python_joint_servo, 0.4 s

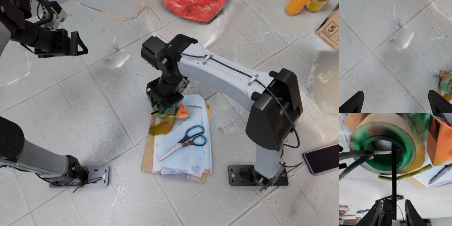R joints 48 118 100 -71 -26 93, 215 33 109, -31 31 -90, -71 -71 0, 35. L joints 6 98 93 -67 17 8, 381 305 194, 33 -25 -91, -11 -97 23, 91. Camera -3 -5 705, 32 0 -95, -1 -100 0
right.servo_j([0.831, 2.052, 1.748, -1.246, -0.447, 1.623])
right.gripper.move(0.035)
left.servo_j([0.111, 1.705, 1.623, -1.174, 0.290, 0.140])
left.gripper.move(0.091)

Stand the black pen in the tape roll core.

right.servo_j([0.816, 2.057, 1.840, -1.340, -0.447, 1.606])
right.gripper.move(0.036)
left.gripper.move(0.092)
